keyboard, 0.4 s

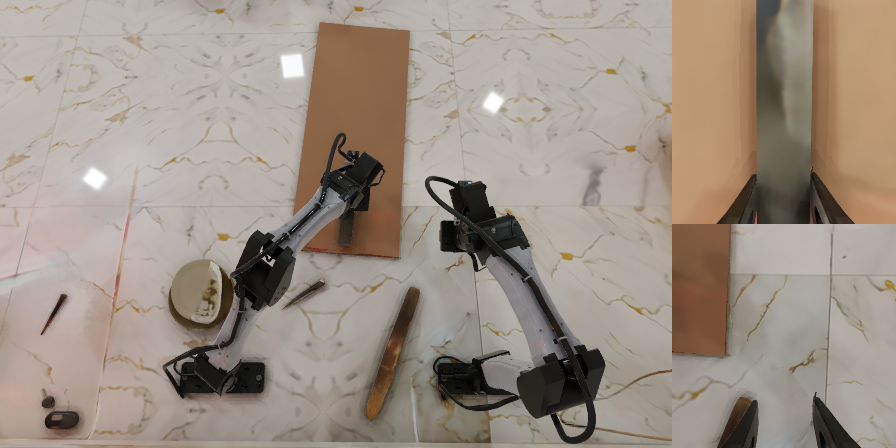R 241 939 306, 0 95 32, 100 0 -1, 37. L 7 1075 459, 3 94 35, 100 1 -10, 35. Camera 1112, -3 94 34, 100 3 0

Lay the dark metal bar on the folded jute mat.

L> a1 f11 s1 x35
